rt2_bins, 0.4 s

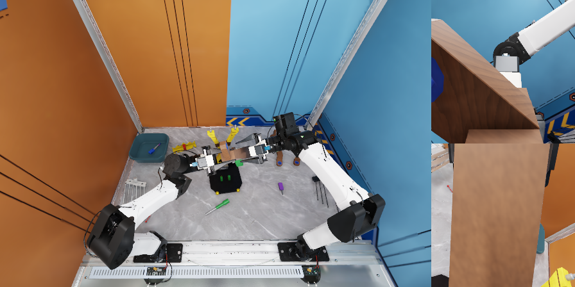R 283 -40 335, -1 94 -33, 75 23 62, 69. L 226 3 390, 2 -95 31, -78 -21 -59, 33. Camera -129 51 876, 64 1 -76, 0 -100 -1

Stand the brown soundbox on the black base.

0 128 128 128 128 128 128 70 127 128 128 128 129 127 255
